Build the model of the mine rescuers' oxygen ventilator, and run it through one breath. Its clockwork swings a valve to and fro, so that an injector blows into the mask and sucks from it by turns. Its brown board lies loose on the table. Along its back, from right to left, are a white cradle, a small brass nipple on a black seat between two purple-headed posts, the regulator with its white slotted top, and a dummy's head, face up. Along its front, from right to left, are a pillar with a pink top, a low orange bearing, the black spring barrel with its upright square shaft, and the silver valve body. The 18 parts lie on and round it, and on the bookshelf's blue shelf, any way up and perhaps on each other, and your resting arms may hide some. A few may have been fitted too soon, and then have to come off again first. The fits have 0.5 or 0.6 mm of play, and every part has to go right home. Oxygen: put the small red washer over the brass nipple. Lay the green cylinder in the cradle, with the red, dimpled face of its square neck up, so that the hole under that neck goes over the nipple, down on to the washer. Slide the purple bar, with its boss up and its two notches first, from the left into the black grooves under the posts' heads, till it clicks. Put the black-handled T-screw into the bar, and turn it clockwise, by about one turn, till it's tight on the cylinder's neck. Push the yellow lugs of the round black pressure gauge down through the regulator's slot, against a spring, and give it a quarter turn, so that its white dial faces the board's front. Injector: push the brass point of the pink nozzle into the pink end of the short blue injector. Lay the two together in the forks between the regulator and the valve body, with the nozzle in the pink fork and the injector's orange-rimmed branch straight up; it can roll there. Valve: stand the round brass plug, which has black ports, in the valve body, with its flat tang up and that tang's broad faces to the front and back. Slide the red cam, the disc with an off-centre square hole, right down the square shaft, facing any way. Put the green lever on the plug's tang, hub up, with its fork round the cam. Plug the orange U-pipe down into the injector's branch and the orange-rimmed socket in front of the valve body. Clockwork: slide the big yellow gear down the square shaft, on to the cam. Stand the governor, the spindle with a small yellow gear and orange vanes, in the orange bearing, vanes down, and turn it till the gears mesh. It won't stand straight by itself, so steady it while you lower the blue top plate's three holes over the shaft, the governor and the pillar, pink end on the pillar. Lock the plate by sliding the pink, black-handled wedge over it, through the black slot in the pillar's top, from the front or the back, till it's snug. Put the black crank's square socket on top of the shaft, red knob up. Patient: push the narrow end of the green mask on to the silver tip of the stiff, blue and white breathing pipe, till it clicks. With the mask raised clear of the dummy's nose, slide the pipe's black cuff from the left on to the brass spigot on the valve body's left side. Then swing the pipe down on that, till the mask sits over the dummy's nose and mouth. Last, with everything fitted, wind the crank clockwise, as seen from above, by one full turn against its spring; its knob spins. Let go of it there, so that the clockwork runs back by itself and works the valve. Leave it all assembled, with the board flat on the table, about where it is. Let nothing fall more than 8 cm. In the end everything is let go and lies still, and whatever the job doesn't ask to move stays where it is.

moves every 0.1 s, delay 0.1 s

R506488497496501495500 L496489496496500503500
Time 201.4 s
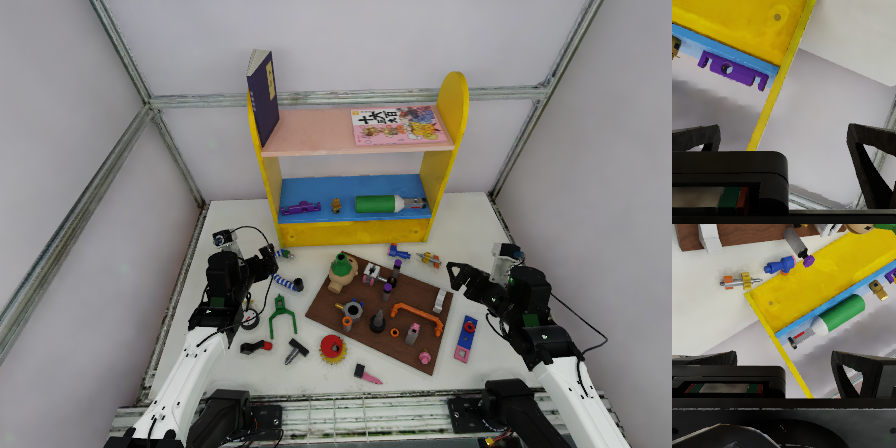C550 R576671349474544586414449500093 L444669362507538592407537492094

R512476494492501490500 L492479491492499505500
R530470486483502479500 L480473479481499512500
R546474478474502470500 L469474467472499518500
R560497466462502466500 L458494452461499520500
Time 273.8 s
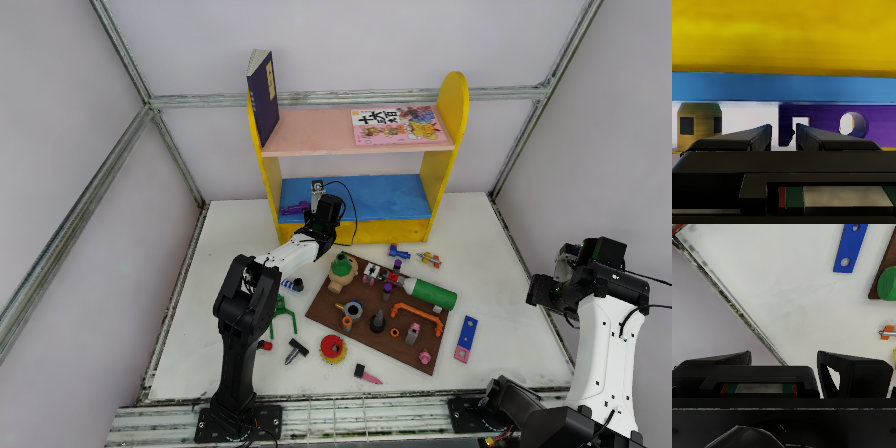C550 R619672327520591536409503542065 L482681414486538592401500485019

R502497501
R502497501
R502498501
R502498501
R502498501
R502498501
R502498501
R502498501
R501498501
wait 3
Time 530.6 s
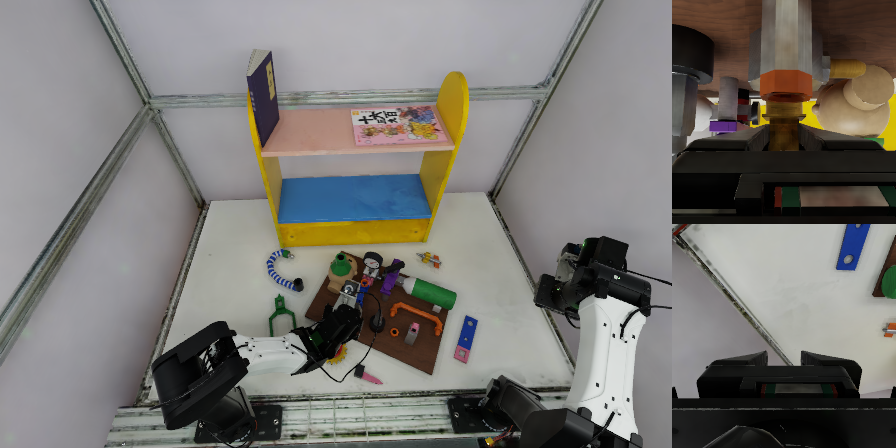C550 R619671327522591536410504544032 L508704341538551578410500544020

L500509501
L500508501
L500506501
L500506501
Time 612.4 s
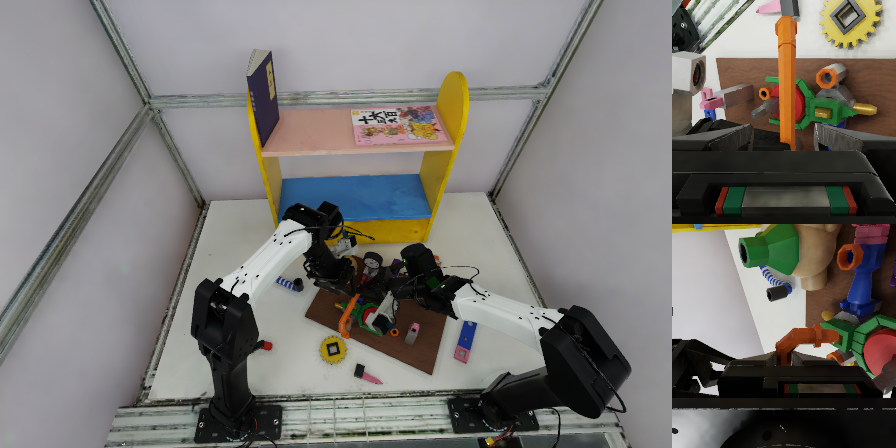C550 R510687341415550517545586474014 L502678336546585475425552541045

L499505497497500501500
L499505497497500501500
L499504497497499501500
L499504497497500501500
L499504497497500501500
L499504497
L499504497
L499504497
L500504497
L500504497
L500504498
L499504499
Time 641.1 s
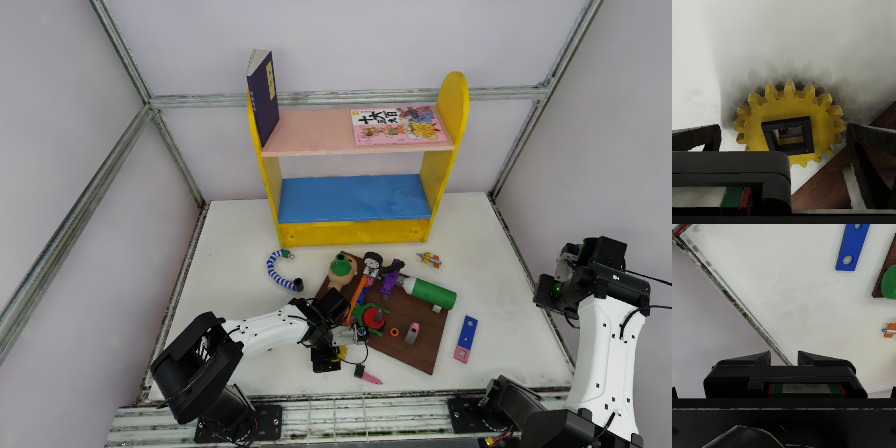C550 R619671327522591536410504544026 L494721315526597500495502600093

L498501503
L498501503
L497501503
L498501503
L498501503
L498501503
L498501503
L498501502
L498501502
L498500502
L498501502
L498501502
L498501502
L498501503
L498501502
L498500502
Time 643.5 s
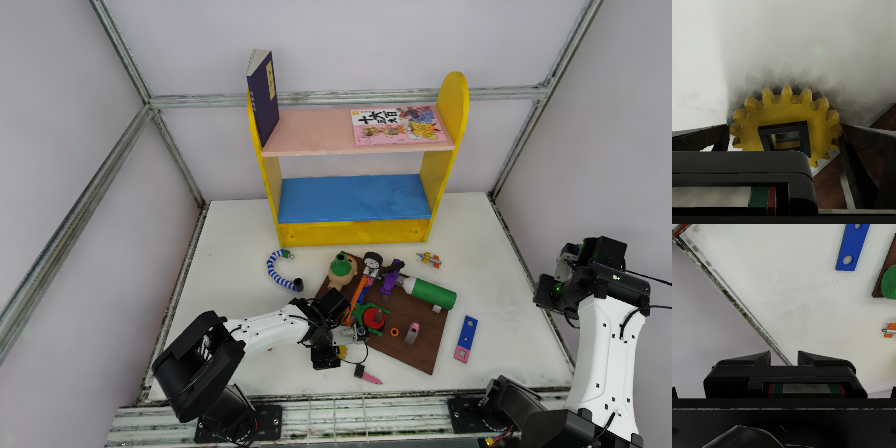C550 R619671327522591536410504544026 L493721316525597501493501600077

L499500501501500500489
L499500502501500500489
L499500502501500501489
L500500501
hold
L499500501500500500490
hold
L500500501
hold
L500493500
L500488500
L500474500
L501461501
L502463502
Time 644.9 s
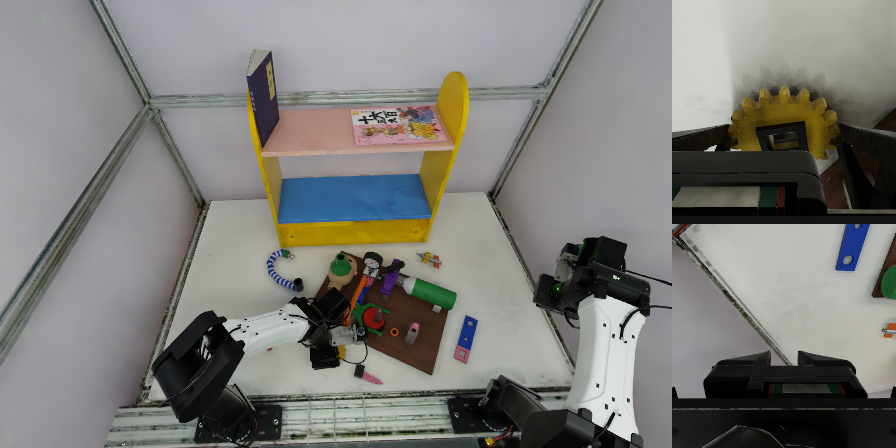C550 R619671327522591536410504544026 L493718315523597499493502600077

L502473502
L499487498
L498492498
L501491501
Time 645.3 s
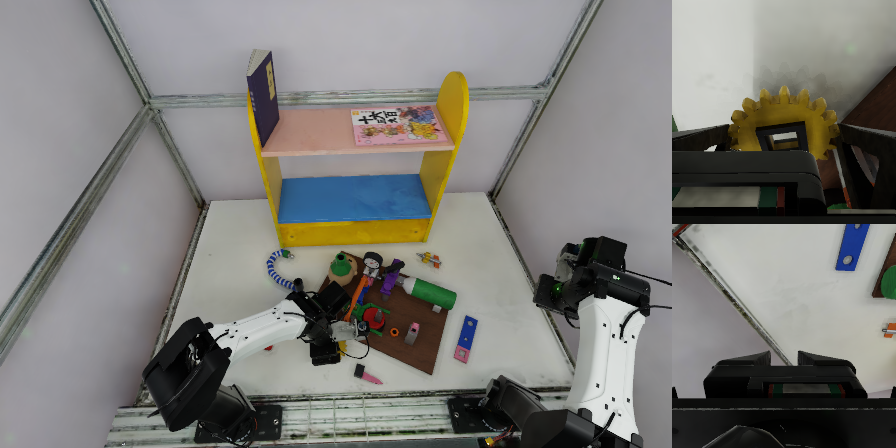C550 R619671327522591536410504544026 L493714315523597500493502600077

L502491502
L503491502
L503491503
L503491503
L503491503
L503491503
L503491503
L503491503
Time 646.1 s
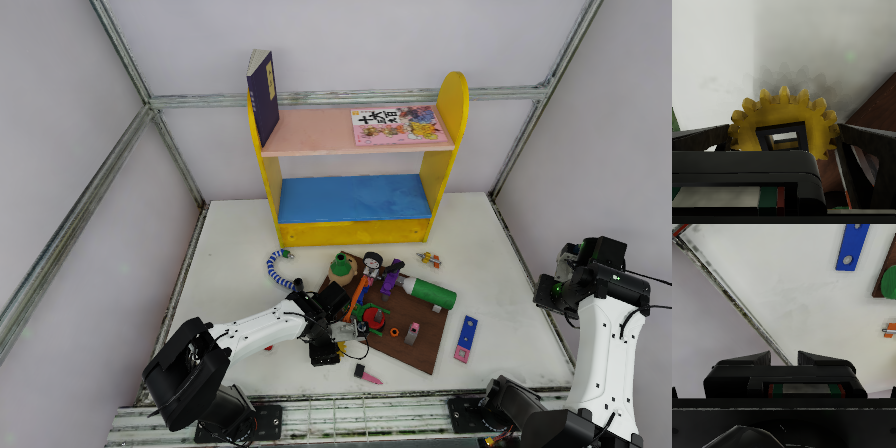C550 R619671327522591536410504544026 L493713315523597499493502600077

L503492502
L502495501
L501497500
hold
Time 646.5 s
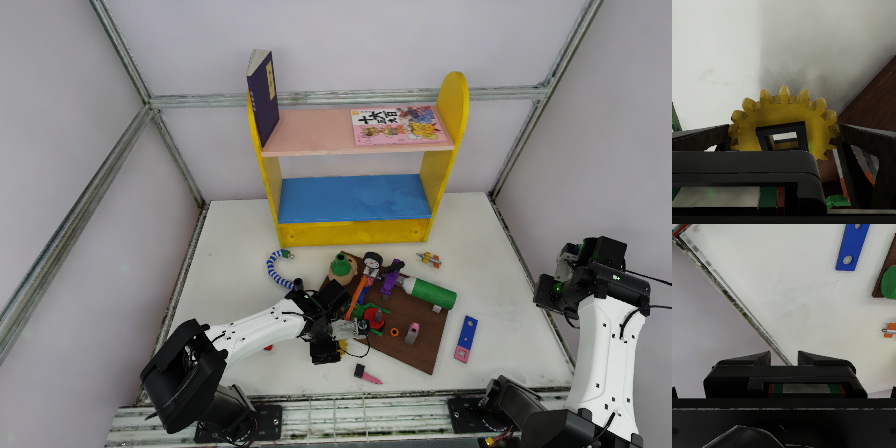C550 R619671327522591536410504544026 L493712316524597500493501600077

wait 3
L497486498501503499490
L493473495501505500490
L491452490501517501490
L490439486500527502490
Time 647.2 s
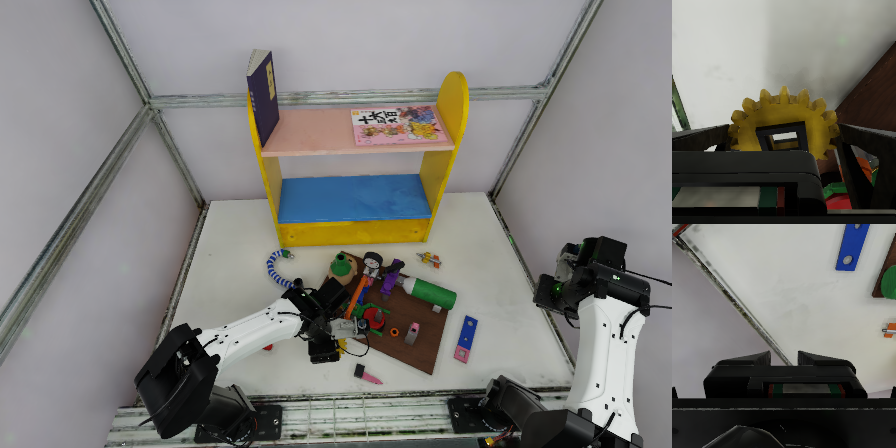C550 R619671327522591536410504544026 L493704315526597502498499600077

L505442494498537503490
L519451500496542505490
L536471511494540506490
L546488517493537507490
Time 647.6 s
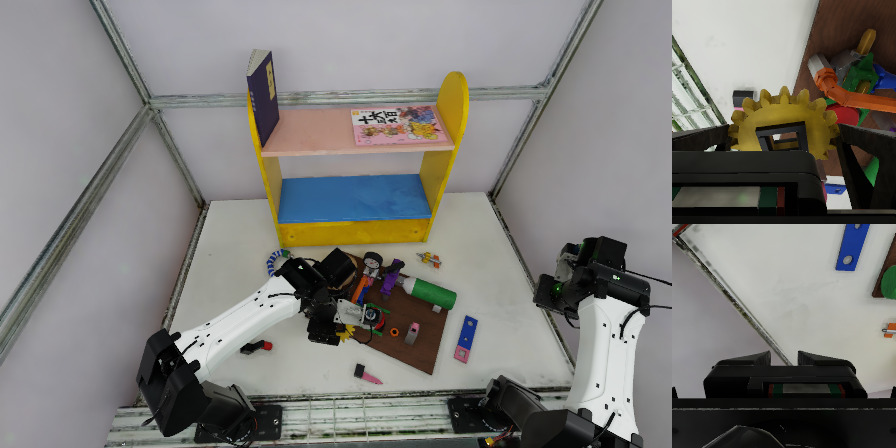C550 R619671327522591536410504544026 L502682321527596498532493594077

L551501520493529506490
L554506522493523505490
L544522517494514504490
L532536511494509504490
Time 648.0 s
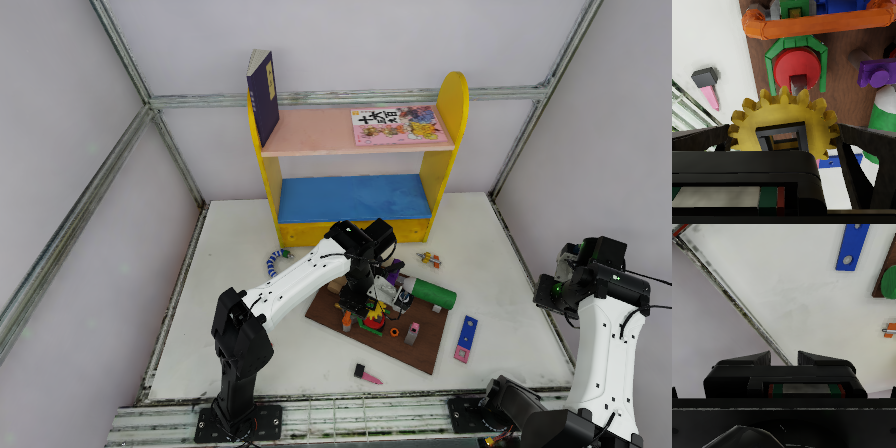C550 R619671327522591536410504544026 L522680333524597492554493584077

L513541500493505505490
L507535499495503503490
L504524498496502501490
L503519497496502500490
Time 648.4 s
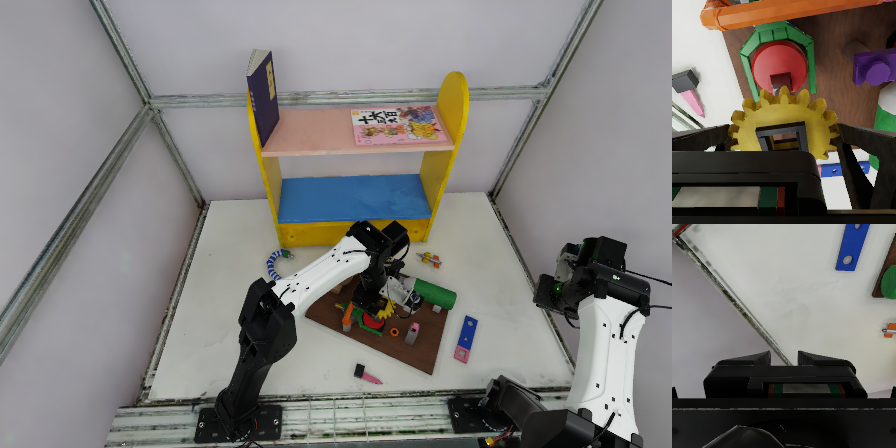C550 R619671327522591536410504544026 L525688334520597488557498582077

L502515496496501500490
L501514496496501501490
L501513495496501501490
L500512495496501501490
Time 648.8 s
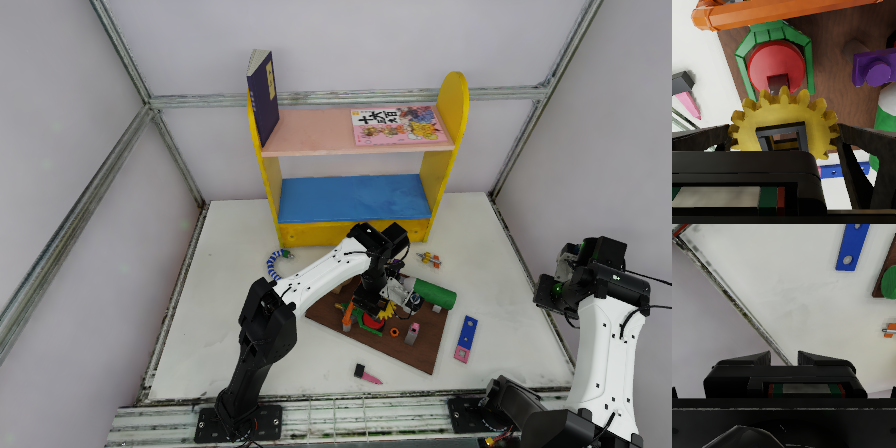C550 R619671327522591536410504544026 L525689334521597488557498582077

L500512495496501501490
L500512495496501502490
L500512495496501502490
L500512495496501501490
L500512496496501501490
L500512496496501501490
L500512495496501501490
L500512495496501501490
L500512495496501502490
L500512495496501502490
L500512495496501502490
L500512496496501501490
L500512496496501501490
L500512496496501501490
L501512495496501501490
L501512495496501501490
L500511496497501501490
L500511496497501502490
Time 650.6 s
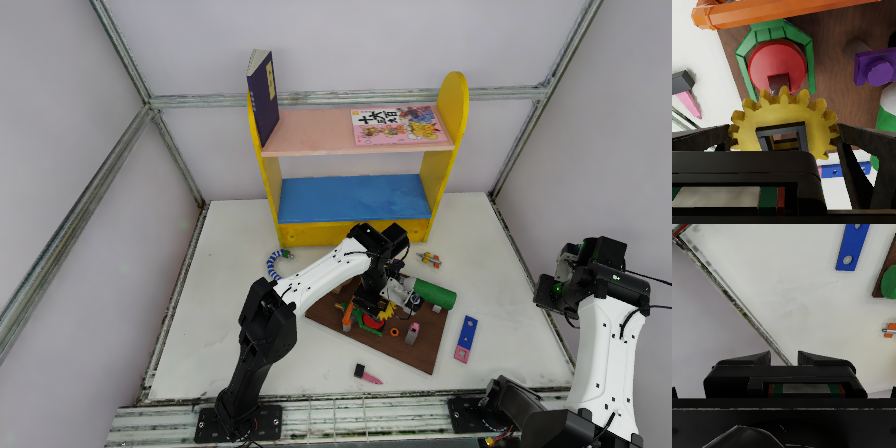C550 R619671327522591536410504544026 L525689334521597487557498582077

L499510496497501502490
L500509497497501502490
L500509497497501501490
L500509497497501501490
L500509497497501501490
L501509497497501501490
L500509497497501501490
L500509497497500501490
L500513497497500501490
L501518497497500502490
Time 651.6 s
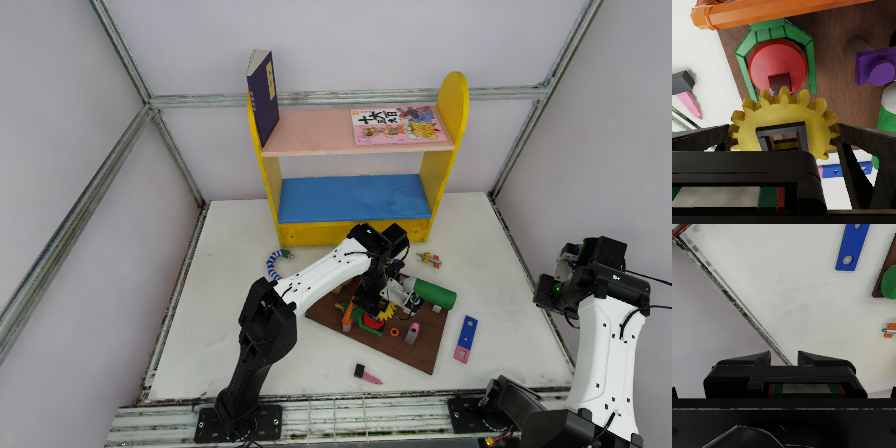C550 R619671327522591536410504544026 L525690333521597487558498582077

L500521496497500502490
L501521497497500501490
L501522496496500501490
L502521497497500501490
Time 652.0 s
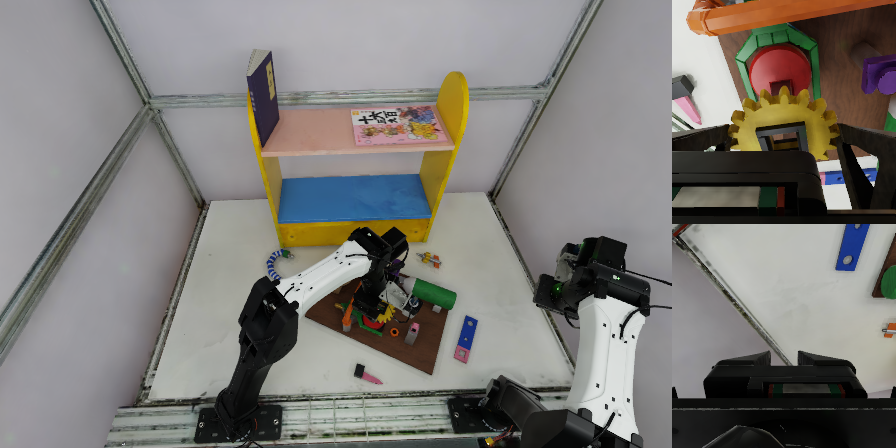C550 R619671327522591536410504544026 L525694333520597486558500582077

L502520497497500500490
L501520496497500501490
L501518496497500501490
L502517497497500501490
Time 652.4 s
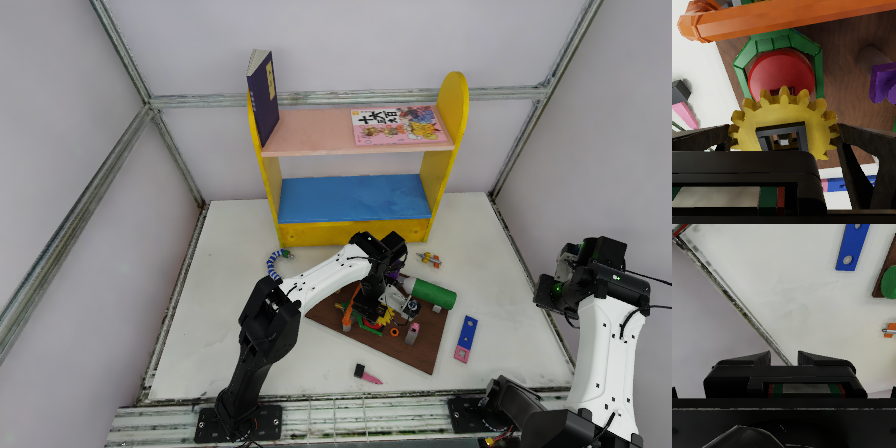C550 R619671327522591536410504544026 L525697333520597486558500582077

L501518496497500501490
L501519495496500501490
L500517495496500501490
L501513496496500501490
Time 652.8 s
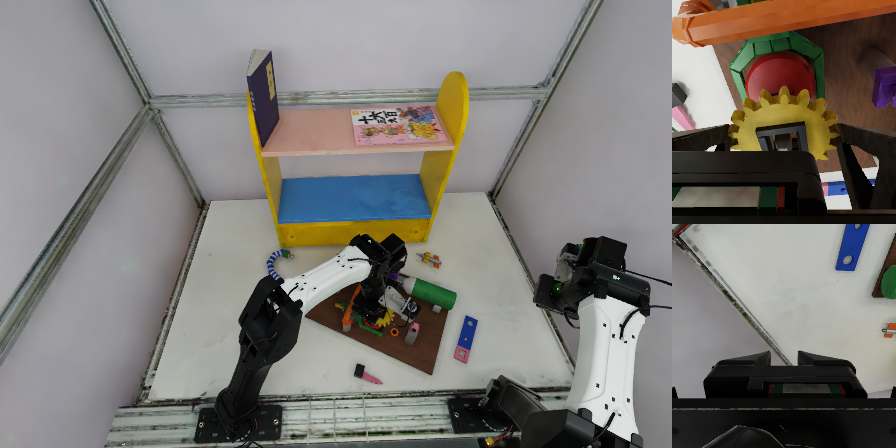C550 R619671327522591536410504544026 L525699333521597486558500582077

L500512496497500501490
L500512496496500502490
L499512496496500502490
L499511495496500502490
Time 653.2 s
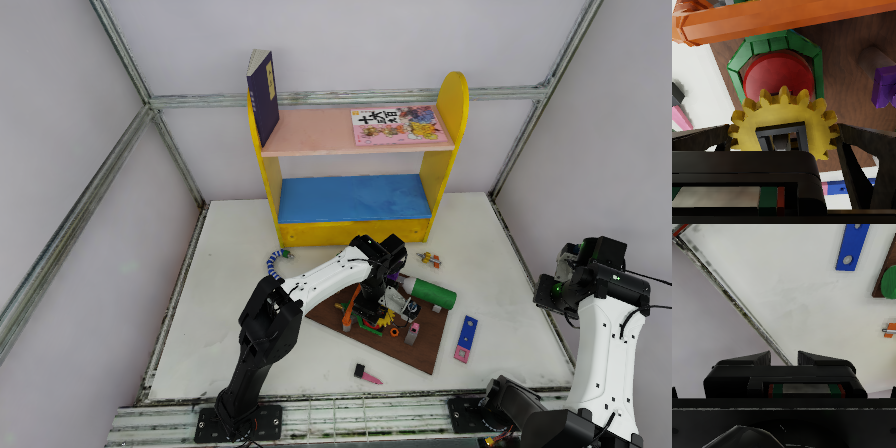C550 R619671327522591536410504544026 L525700333521597485558500582077

L499511495496500502490
L499511495496500502490
L499511496497500502490
L499511496496500502490
L499511496497500502490
L499511496497500502490
L499510496497500502490
L499510496497500502490
L499510496497500502490
L499510496497500502490
L499510496497500502490
L499509496497500501490
L499506497
L500502498
hold
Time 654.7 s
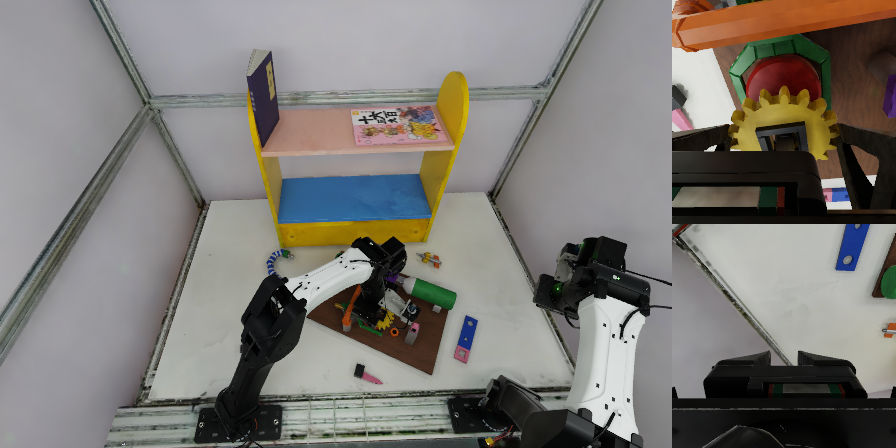C550 R619671327522591536410504544026 L525702332520597484558502582077

hold
hold
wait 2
L500499498
L500499498
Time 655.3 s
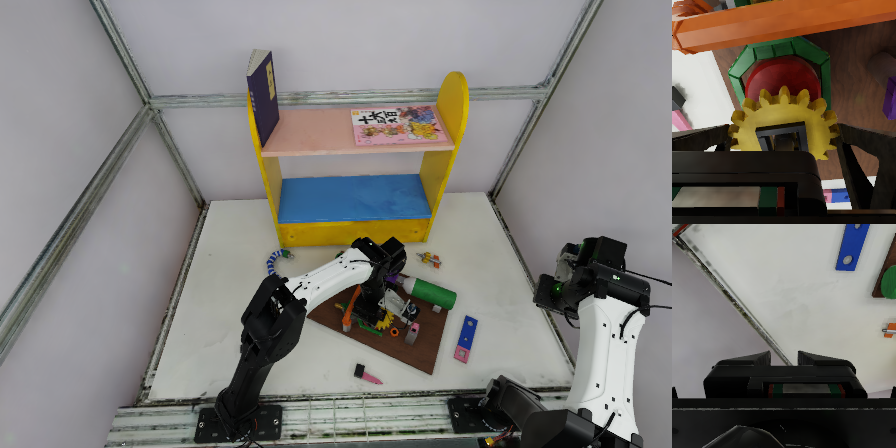C550 R619671327522591536410504544026 L525702333520597484558502582077

L500499498
L500500498500500499490
L500501498501500499490
L500502498
L500501497
L500499497
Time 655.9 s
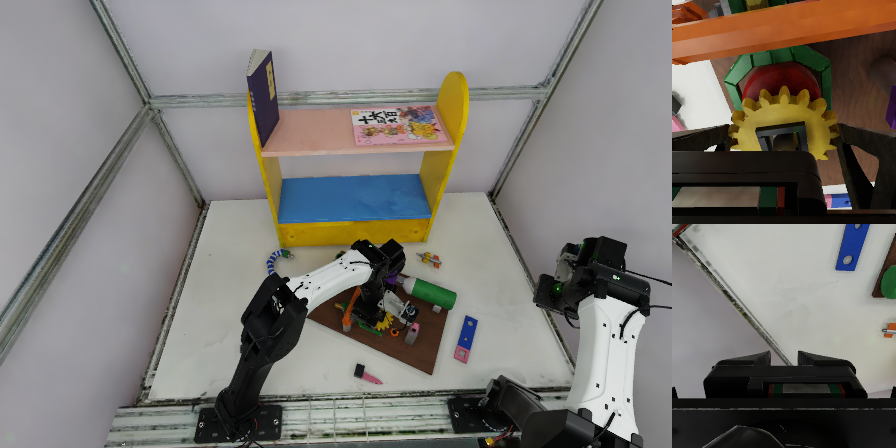C550 R619671327522591536410504544026 L525705333520597484558501582077

L500500497
L500499497
L500500497
L500501497
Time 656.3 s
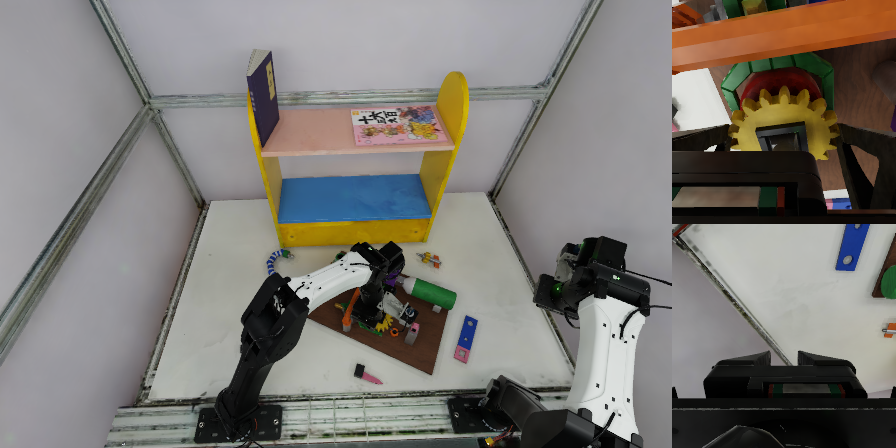C550 R619671327522591536410504544026 L525707333520597484558501582077

L500501497
L500501497
L500501497
L500501497
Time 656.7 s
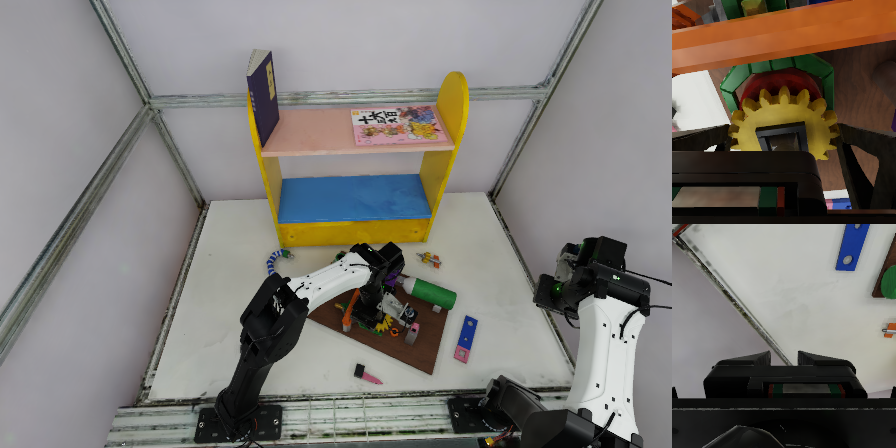C550 R619671327522591536410504544026 L525707333521597485558500582077

L500501497
L500501497
L500501497
L500501497
L500501497
R490494499500496500535 L500500499
R480489498500492501535 L500499500
R460507495492499510519 L500499500500500500514
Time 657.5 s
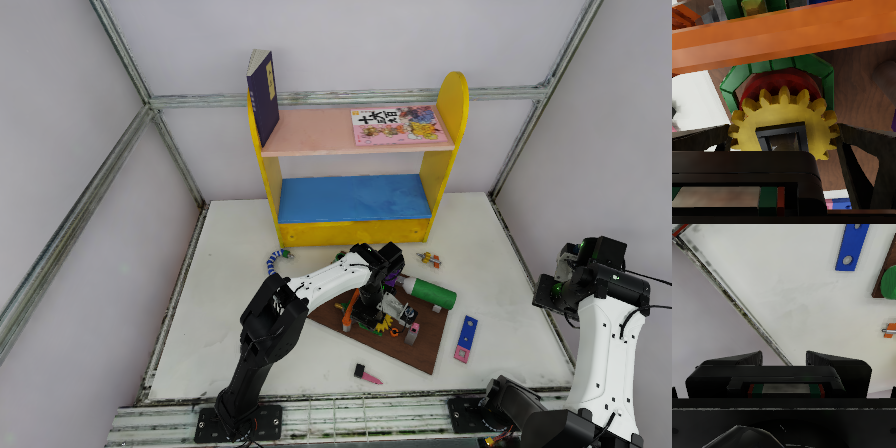C550 R617671327520591536409504541061 L525707333521597485558500582077

R445528490483507519500 L500499500500500500511
R440552486474516522500 L500499500500500500508
R445567481468522519500
R452575481472516512500 L497493503
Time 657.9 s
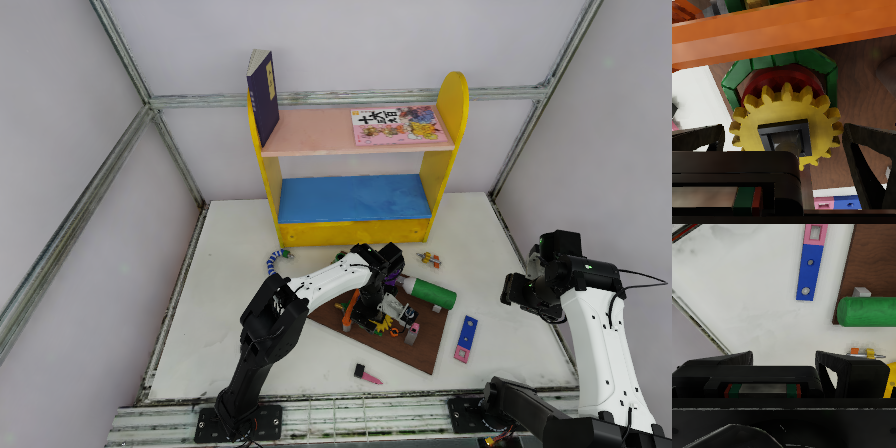C550 R599682327504598517409496542061 L525707332522596484558501582087

R458574484480508505500 L496488504
R471566491492503502500 L493474506
R482561500499501501500 L492461508
R492547505 L483454508503495500500
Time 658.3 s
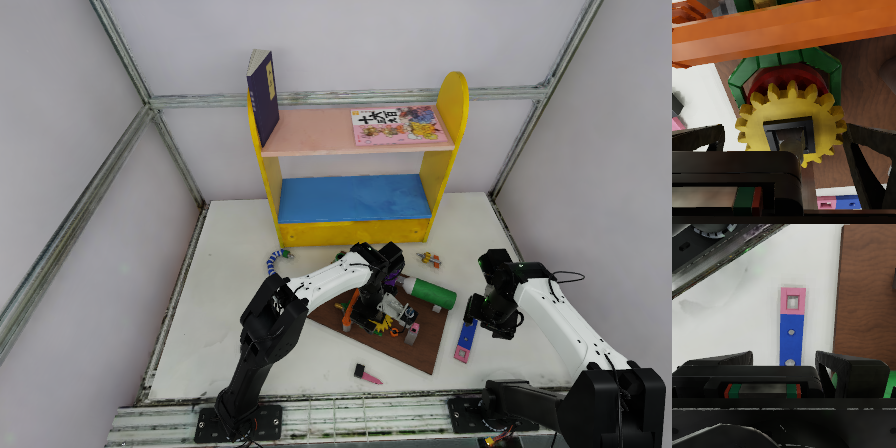C550 R588705321501600498410502544061 L525703332521596483558502581087

R496534507503502500500 L471455507503489501500
R497517508503501500500 L447455503503474501500
R498509504 L430454500505461501500
R499504500 L419458499506451501500
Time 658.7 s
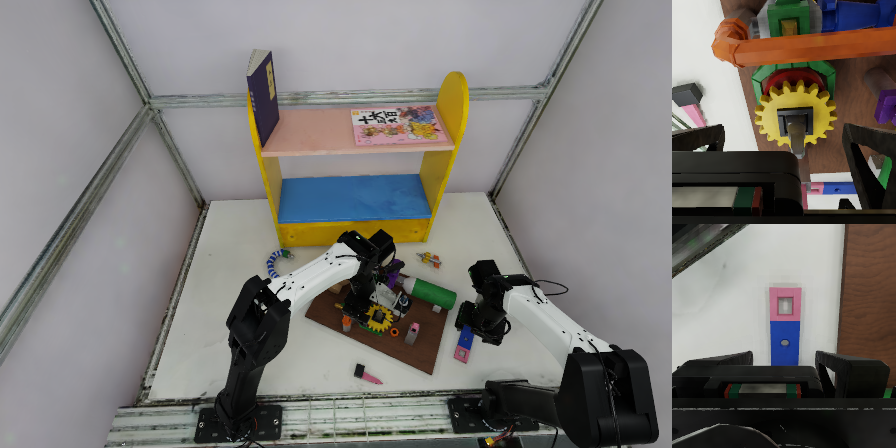C550 R587713324501600502411500546061 L512693331522596486543503590087

R500504495 L421462503508447499500
R500504493 L426471505508445498500
R500504492497500500500 L427477505507444498500
R500504492497500500500 L429480505507444498500
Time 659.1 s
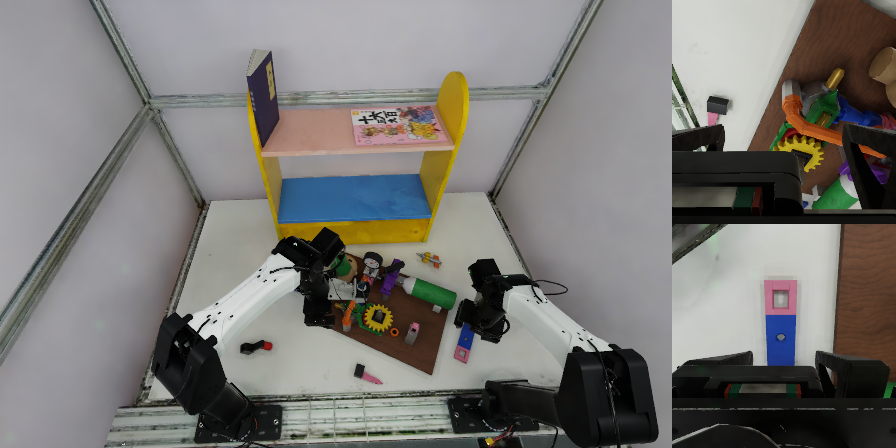C550 R587713325501600503411499546061 L487684328526597503492500600087

R500504491497500500500 L430480505507444497500
R500504491497500500500 L431481504507444497500
R500504491496500500500 L431482502507444497500
R500503492497500500500 L431485499506444497500
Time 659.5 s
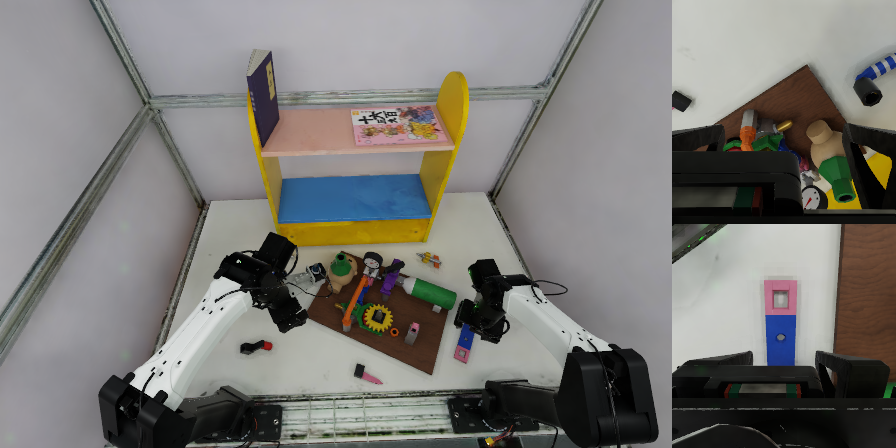C550 R587713325501600503411499546061 L466678328523595521440496580087

R500503492497500500500 L431486497505444498500
R499503492497500500500 L432487496505444498500
R500503492497500500500 L433488496505445498500
R500503492497500500500 L431489494505445499500
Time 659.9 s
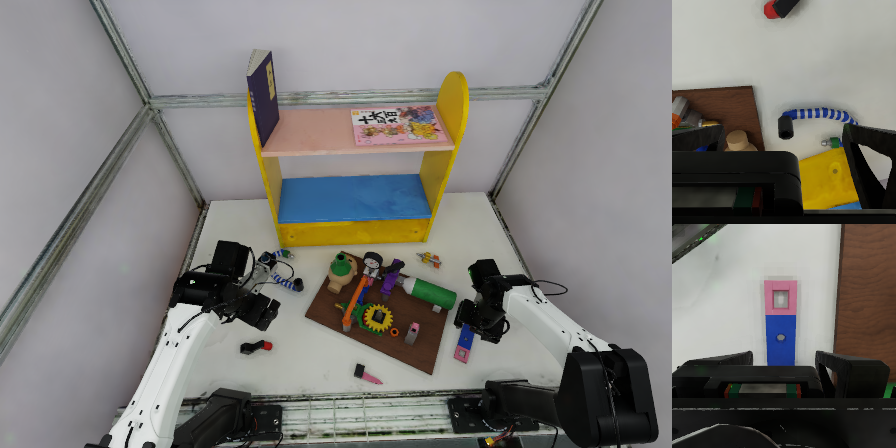C550 R587713325501600503411499546061 L445675326512593535407498536087

R500503492497500500500 L429488493505445500500
R500503492497500500500 L424488492505446501500
R500503492497500500500 L419487491504447503500
R500503492497500500500 L426486492504456504500
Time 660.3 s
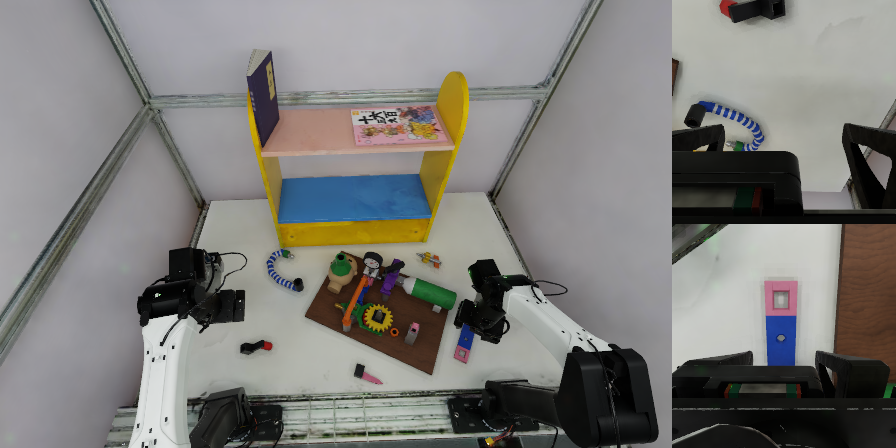C550 R587713325501600503411499546061 L424674322493593537402501480087

R499502493497500500500 L436485495504464505500
R500502493497500500500 L459485499504479506500
R500502493 L475485502504488507500
R500502493 L485485504505494507500
